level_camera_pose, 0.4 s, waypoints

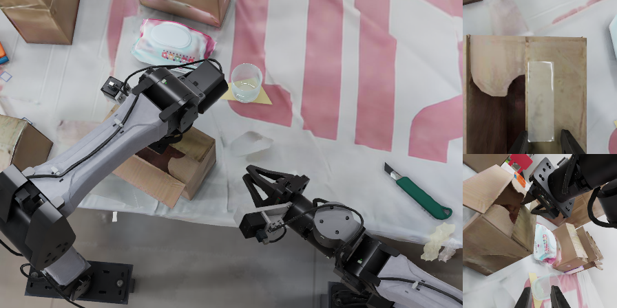R 49 783 203, -73 18 66, 30 -78 55, 19. L -138 821 314, -33 90 27, 51 -7 86, 31. Camera 978, 2 96 30, 100 -2 0
R512696301427518566530422555019 L466705328467590527551493586031

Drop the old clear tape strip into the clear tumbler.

R512696301427517566530422554020 L465705328465591524550496587022
